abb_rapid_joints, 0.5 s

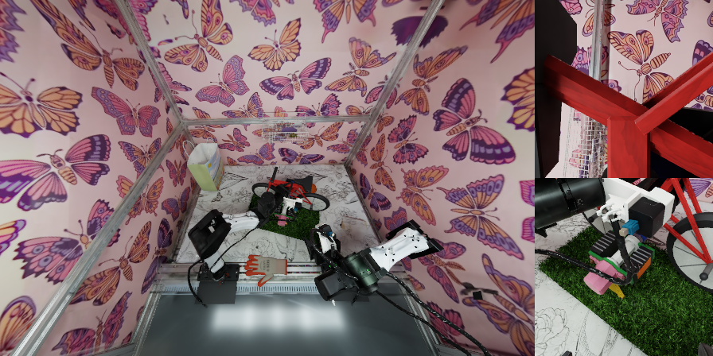R joints 113 60 61 -89 63 87, 87 -124 270, 82 35 -45, 39 -92 0, 69. L joints -49 98 51 51 -7 93, 351 -60 264, 75 -66 7, 7 -2 -100, 18. Camera -116 49 883, 64 1 -77, 0 -100 -2
T_ROB_R: MoveAbsJ [113.0,59.5,61.3,-88.9,63.3,86.7], vmax, fine, tool0;
T_ROB_R: g_MoveTo 69.4;
T_ROB_L: MoveAbsJ [-48.8,98.4,50.6,51.2,-6.6,92.8], vmax, fine, tool0;
T_ROB_L: g_MoveTo 18.0;

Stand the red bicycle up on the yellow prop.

T_ROB_R: g_MoveTo 70.3;
T_ROB_L: MoveAbsJ [-49.6,102.1,47.5,58.7,-7.3,93.5], vmax, fine, tool0;
T_ROB_L: g_MoveTo 0.0;
